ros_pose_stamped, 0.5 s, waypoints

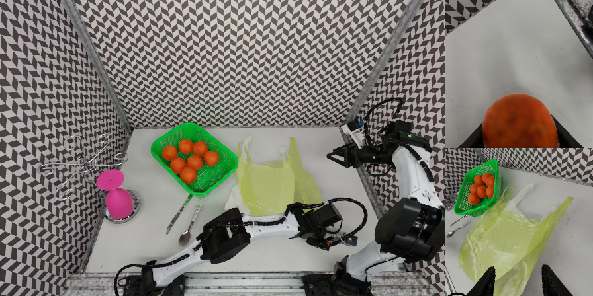R 366 -313 260, 47 67 -58, 60 -72 -35, 48. L 153 -305 48, 4 -64 -76, -89 33 -32, 59. Camera -120 67 903, 63 1 -78, 0 -100 -1
right_pose: {position: {x: 0.3656, y: -0.3130, z: 0.2605}, orientation: {x: -0.858, y: -0.230, z: -0.351, w: 0.296}}
right_gripper: {position: 0.0485}
left_pose: {position: {x: 0.1528, y: -0.3046, z: 0.0483}, orientation: {x: 0.494, y: -0.799, z: 0.303, w: 0.163}}
left_gripper: {position: 0.0586}

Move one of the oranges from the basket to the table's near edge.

right_pose: {position: {x: 0.3658, y: -0.3126, z: 0.2603}, orientation: {x: -0.860, y: -0.226, z: -0.351, w: 0.293}}
right_gripper: {position: 0.0476}
left_pose: {position: {x: 0.1480, y: -0.3559, z: 0.0254}, orientation: {x: 0.476, y: -0.796, z: 0.332, w: 0.173}}
left_gripper: {position: 0.0528}
